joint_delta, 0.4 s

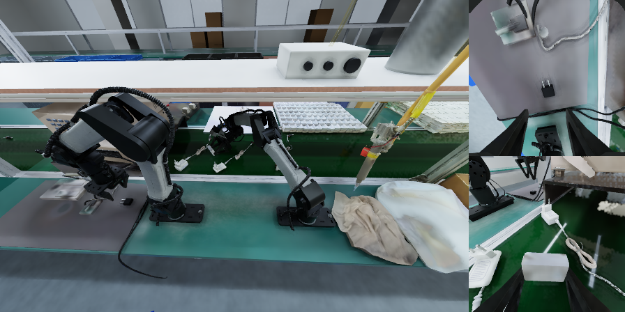R joints 31 160 136 -74 -68 -96, 347 150 34, -52 77 -38, 84 55 -3, 58. L joints 80 77 50 -57 -1 4, 39 468 83, 1 11 -99, 97 -25 -2, 56. Camera -252 0 559, 72 4 -69, 4 -100 -2

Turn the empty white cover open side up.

R496523497533476493496
